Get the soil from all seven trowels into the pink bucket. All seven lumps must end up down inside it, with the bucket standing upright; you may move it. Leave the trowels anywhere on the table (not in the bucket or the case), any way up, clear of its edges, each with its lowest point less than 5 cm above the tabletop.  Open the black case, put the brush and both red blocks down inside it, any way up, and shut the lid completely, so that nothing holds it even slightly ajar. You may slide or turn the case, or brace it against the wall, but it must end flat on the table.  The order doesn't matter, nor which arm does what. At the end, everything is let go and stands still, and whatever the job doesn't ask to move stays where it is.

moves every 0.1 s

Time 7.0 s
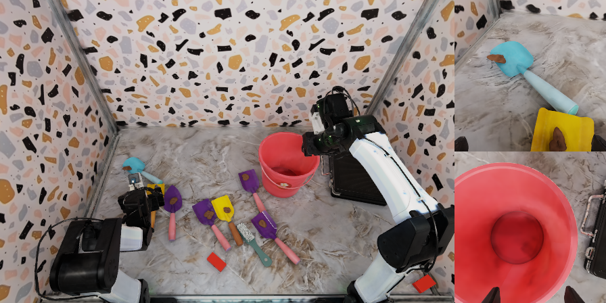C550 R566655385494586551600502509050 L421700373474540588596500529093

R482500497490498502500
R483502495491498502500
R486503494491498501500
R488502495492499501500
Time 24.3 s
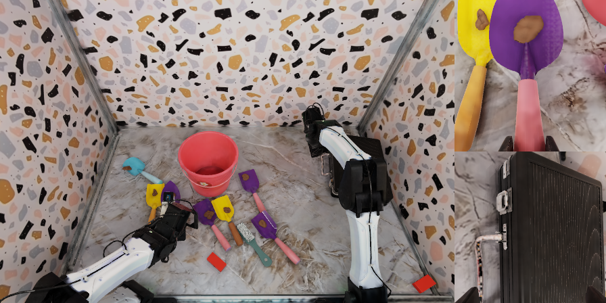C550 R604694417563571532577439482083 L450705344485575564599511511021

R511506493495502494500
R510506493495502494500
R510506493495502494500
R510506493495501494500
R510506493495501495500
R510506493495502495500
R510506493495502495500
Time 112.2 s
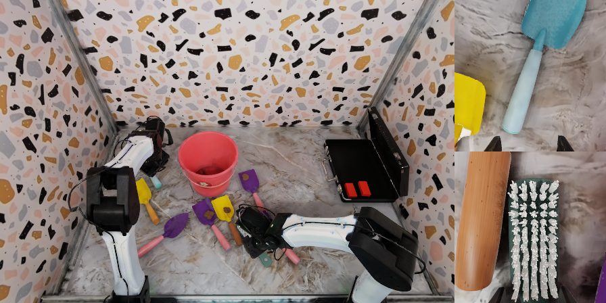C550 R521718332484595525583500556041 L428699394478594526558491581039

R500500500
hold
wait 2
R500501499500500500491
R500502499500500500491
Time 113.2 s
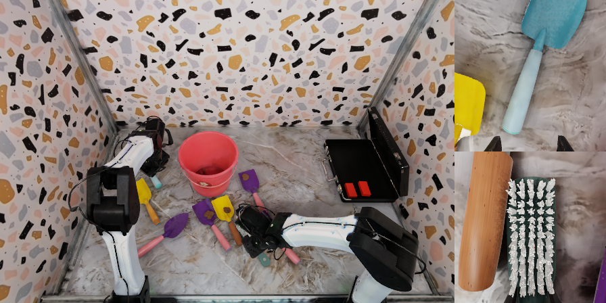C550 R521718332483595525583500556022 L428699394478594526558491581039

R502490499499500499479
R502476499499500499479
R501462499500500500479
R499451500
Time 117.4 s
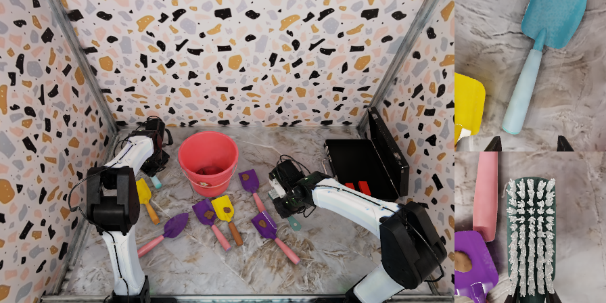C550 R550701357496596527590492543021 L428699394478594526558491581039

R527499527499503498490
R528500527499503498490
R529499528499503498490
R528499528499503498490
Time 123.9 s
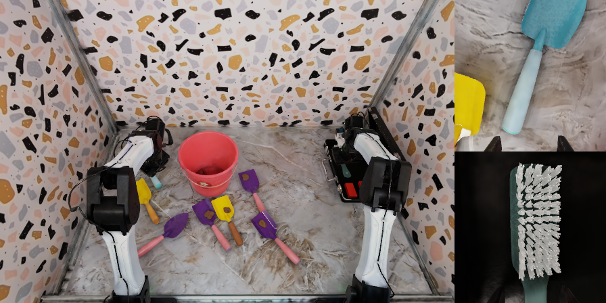C550 R621715418519594529598480502043 L428699394478594526558491581039

R498454492
R498441493507500499500
R498430495511500499500
R498427493512501499500
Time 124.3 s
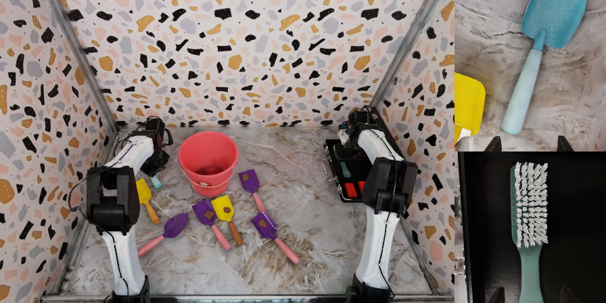C550 R621705416519593531598479501043 L428699394478594526558491581039

R497430487511501499500
R496439480509500499500
R495445474507500500500
R496456480506500500500
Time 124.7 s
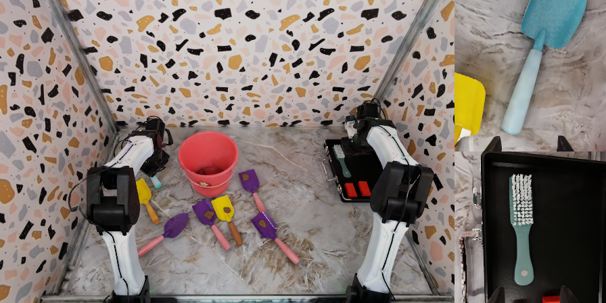C550 R620692411520591537598478500043 L428699394478594526558491581039

R498455480507500500491
R498454476507500500491
R498451470508500500495
R498454477508500500500
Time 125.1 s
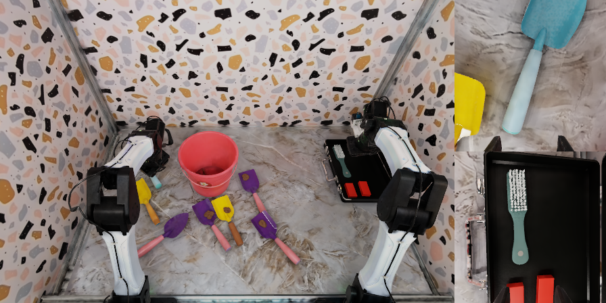C550 R620683405521589540597477498035 L428699394478594526558491581039

R500453477509499501483
R502454476510498501483
R504455470509498501491
R501460478509498501500
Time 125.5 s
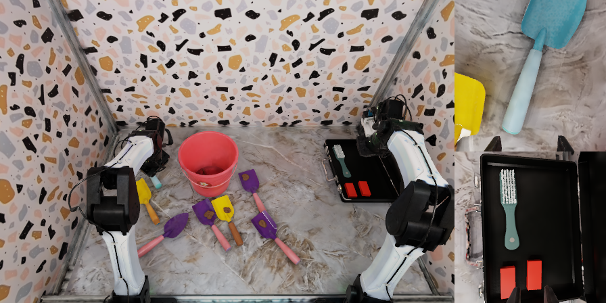C550 R623671396523585547597476496018 L428699394478594526558491581039

R504459479510497501489
R506463476510496502489
R511462471511495502495
R519460471512496501495
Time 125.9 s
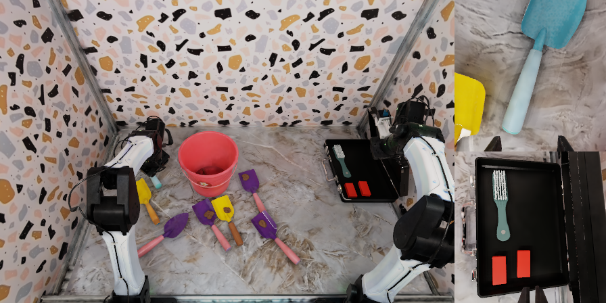C550 R628663388522583551597477494002 L429699394478594526558491581039

R521460474513496501495
R520465479512496501500
R524474485511496500500
R527478491510497499500
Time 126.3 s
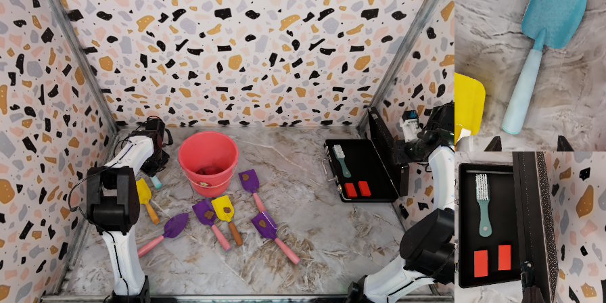C550 R640657381523579557597478491000 L429699394478594526558491581039

R519481496509497499500
R516486504509497498500
R516491511510497498500
R515502516509497498500
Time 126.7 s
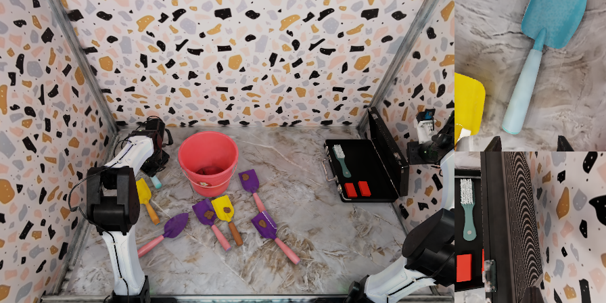C550 R648656380526575561596476489000 L429699394478594526558491581039

R514515517507498499500
R507528512503497501500 L506500486501503501500
R501532507500496503500 L512500473502506501500
R498521505501497503500 L513499470503506501500
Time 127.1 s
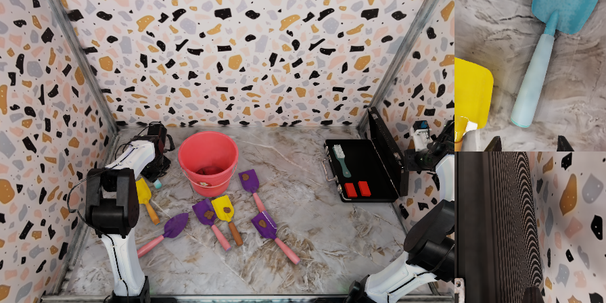C550 R651666381525577559597477489000 L430702389478595524559493581039

R487514504500495503500 L517489473506508502500
R476510504499493504500 L519484477510509503500
R475506503499493504500 L515488480508507503500
R464509504497494504500 L517490479507507504500
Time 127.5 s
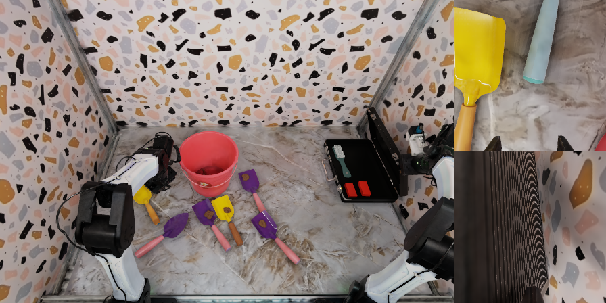C550 R650672381523579557597478491000 L437701378480594528566492575039

R453512505495495504500 L519491479508507505500
R455511504496496504500 L516494480507506505500
R455512502496499503500 L519493480507506505500
R459513499496501503500 L519492483508504505500
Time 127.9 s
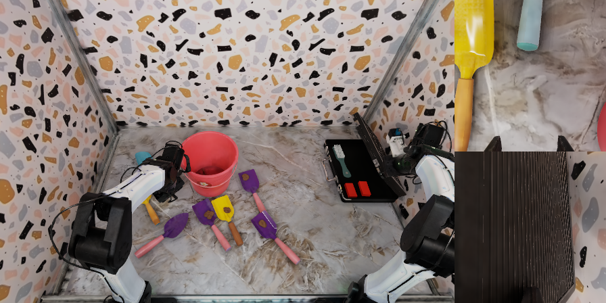C550 R639678383519583552598480497000 L444701371480592533573492568039

R461512499496502502500 L518494482507503505500
R461515499496502502500 L521494481507503505500
R464518500496502502500 L521494483507502506500
R467520499496502502500 L520495483507502506500
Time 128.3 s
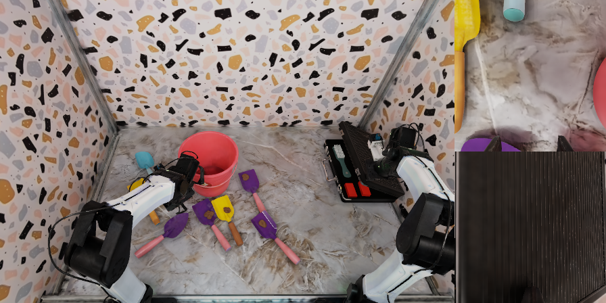C550 R627686383519587545598480499000 L454701364478590538579494561039

R469525499494502502500 L522495482507501506500
R471531498493502502500 L523496480508501507500
R475531498493502502500 L520495482507500506500
R477529497493501502500 L520496480507500507496
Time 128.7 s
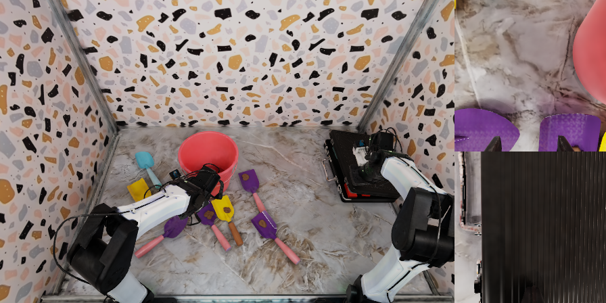C550 R619696383517591538598481501000 L465701358476587544583495555038

R480524498494501502500 L521496479507500507500
R484516500496501502500 L515497481506499507500
R488512499 L517499480506500508500
R492509499 L518501480506500509500
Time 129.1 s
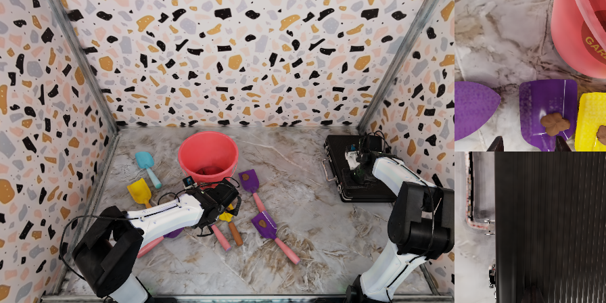C550 R615702382516593533598482502000 L475700352475583550586496550036

R494506499 L517502483506499509500
R495507500 L523500483507500509500
R495507500 L524496484508500509500
R495509500 L527496483508500509500
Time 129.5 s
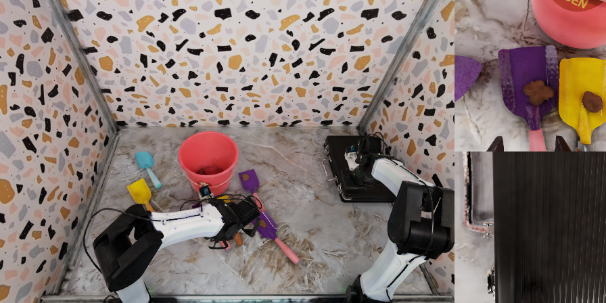C550 R615703383517593534598482501000 L484702346472580554589500546036

R494512498 L527497481508501510500
R494514496 L525497481509500511500
R493516495497500501500 L522497482509500511500
R493517493496500502500 L513496487507499509500
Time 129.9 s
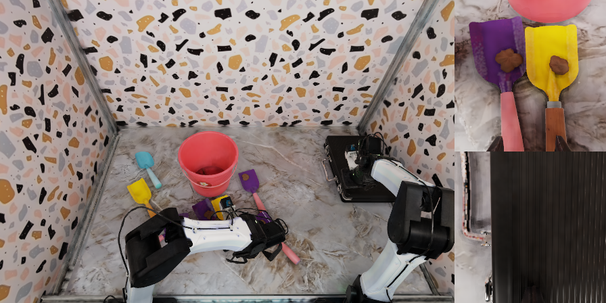C550 R616703385518591537598481501000 L499703338470574560591504541036

R492519491495500502500 L508495490507499509500
R492520490495500502500 L505494492506499509500
R492521489494500502500 L505495493506500509500
R491522488493500503500 L503496493505500508500
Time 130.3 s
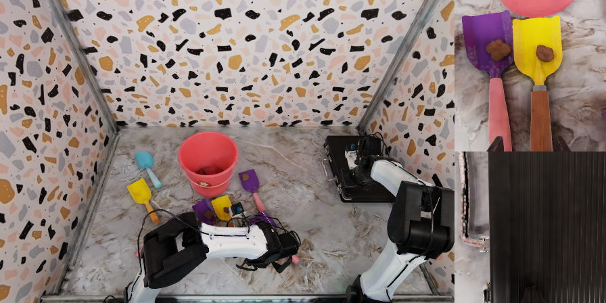C550 R616703386519590539598480500000 L504703335467570563591506541036

R491522487493500503500 L501495493505501508500
R491523486492500503500 L499495496504500507500
R491523486492500503500 L498495497504500507500
R490524485492500503500 L498496498504500507500
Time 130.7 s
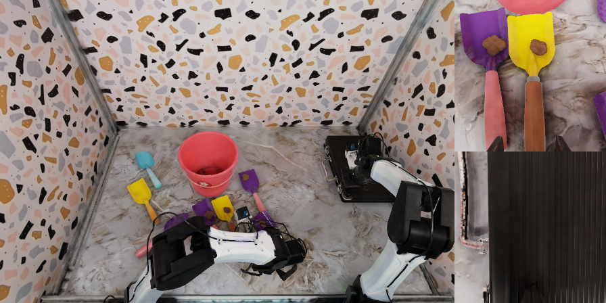C550 R616703386519590540598479500000 L508703333466568565591507540036

R490524485492500503500 L498496498504500507500
R490525484491500503500 L499496497503501507500
R490525483491500504500 L496496498503501507500
R490525483491500504500 L494496500503500506500
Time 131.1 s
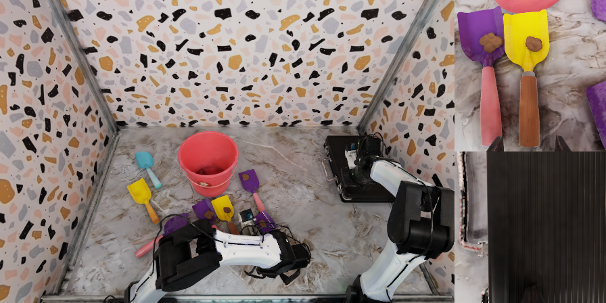C550 R616703387519589541598479499000 L510703332466567566592508539036

R490525483490500504500 L492496501503500506500
R490525482490500504500 L492496502502500506500
R490525482490500504500 L492496502502500505500
R490525482490500504500 L492496502502500505500
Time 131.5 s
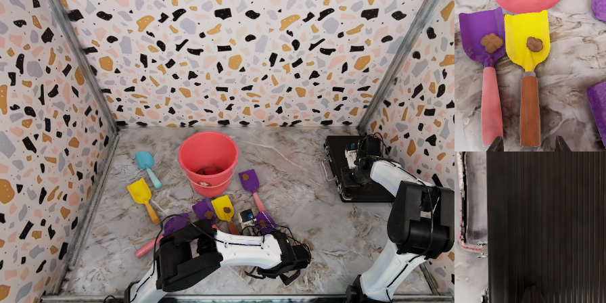C550 R617703387519589541598479499000 L510703332465566566591508540036

R490525482490500504500 L492496502502500505500
R490525482490500504500 L492496502502500505500
R490525482490500504500 L493496502502500505500
R490525482490500504500 L493496501502500505500
R489525482490500504500 L493496501502500505500
R490525482490500504500 L492497502502500505500
R490525482490500504500 L492497502502500505500
R490525482490500504500 L492497502502500505500
R490525482490500504500 L492497501502500505500
R490525482490500504500 L492497501502500505500
R490525482490500504500 L492497502502500505500
R490525482490500504500 L492497502502500506500
R490525482490500504500 L492497502502500506500
R490525482490500504500 L492497501502501505500
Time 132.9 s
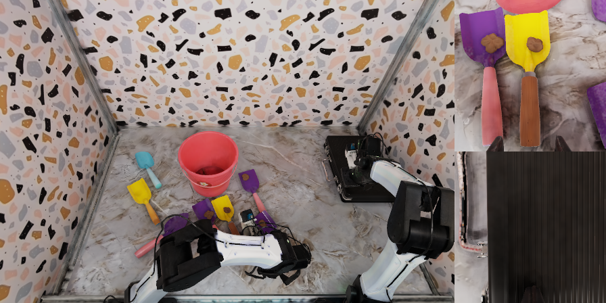C550 R617703387519589541598479499000 L510703332465566566591509540036

R490525482490500504500 L492497502502501505500
R490525482490500504500 L492497502502500505500
R490525482490500504500 L492497502502500505500
R490525482490500504500 L492497502502501505500
R490525482490500504500 L492497501502501505500
R490525482490500504500 L492497502502501505500
R490525482490500504500 L491511507502500505500
R490525482490500504500 L489525512502498505500
R490525482490500504500 L489524510502499505500
